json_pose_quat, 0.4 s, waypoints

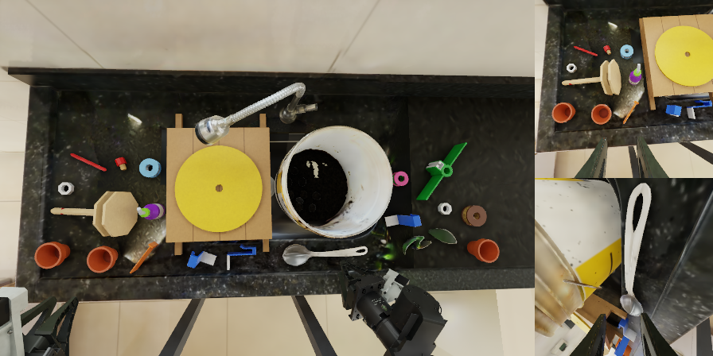R 289 -230 86, 48 26 -83, -86 -2 -51, 36. L 297 286 260, 58 -5 -81, -6 -100 2, 31. Camera 459 -10 692, 8 -7 -99, -1 -100 6
{"right": {"position": [0.289, -0.230, 0.086], "rotation": [0.271, -0.709, 0.644, -0.096], "gripper": 0.036}, "left": {"position": [0.297, 0.286, 0.260], "rotation": [0.019, 0.952, -0.026, 0.305], "gripper": 0.031}}

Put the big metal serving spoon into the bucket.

{"right": {"position": [0.288, -0.222, 0.068], "rotation": [0.278, -0.685, 0.669, -0.077], "gripper": 0.035}, "left": {"position": [0.288, 0.307, 0.261], "rotation": [0.003, 0.955, -0.005, 0.298]}}
